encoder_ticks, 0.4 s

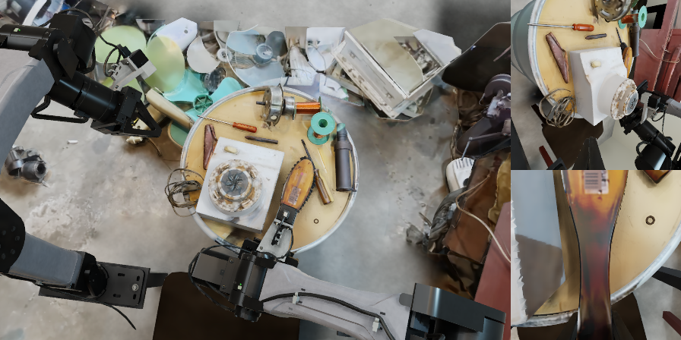R joints 81 97 58 -54 23 96, 101 -47 42, 36 -12 -93, -26 -96 2, 29. L joints 1 97 80 -81 44 12, 279 190 171, -9 -69 -71, -9 -71 70, 0. Camera 53 -21 822, 26 3 -97, 12 -99 0
2967,3149,2710,1431,2304,3145,29,2056,3152,2959,1131,2554,2180,0

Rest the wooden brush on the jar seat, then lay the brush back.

2957,3185,2696,1490,2335,3141,0,2061,3150,2968,1112,2559,2186,0
